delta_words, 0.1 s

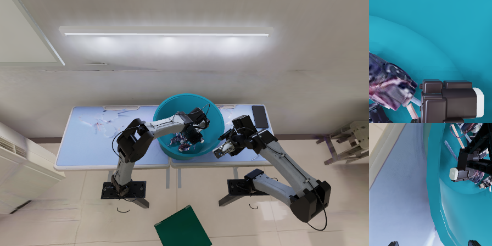R 205 845 359, -41 87 27, -51 -46 73, 59. L 81 943 422, 31 95 4, 61 -17 -77, 25. Camera 991, 2 87 49, 100 -2 0

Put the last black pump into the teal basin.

R left 3 down 2 away 4 ccw 6 tipleft 2 open 1 L left 3 down 15 near 12 tipnear 1 tipleft 1 open 25
